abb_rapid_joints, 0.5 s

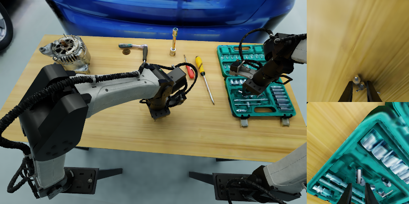R joints -10 114 80 -57 0 -56, 355 -376 44, -1 0 -100, 71 -70 -1, 21. L joints -50 125 90 -55 0 18, 263 -2 13, 0 0 -100, -93 -38 0, 22. Camera 57 -3 575, 41 3 -91, 4 -100 -2
T_ROB_R: MoveAbsJ [-10.5,113.6,80.0,-56.8,0.2,-55.7], vmax, fine, tool0;
T_ROB_R: g_MoveTo 21.0;
T_ROB_L: MoveAbsJ [-49.8,125.4,90.5,-55.2,0.0,17.9], vmax, fine, tool0;
T_ROB_L: g_MoveTo 21.5;

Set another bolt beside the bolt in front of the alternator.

T_ROB_R: g_MoveTo 20.4;
T_ROB_L: MoveAbsJ [-49.7,125.0,90.7,-56.0,0.3,17.8], vmax, fine, tool0;
T_ROB_L: g_MoveTo 22.2;
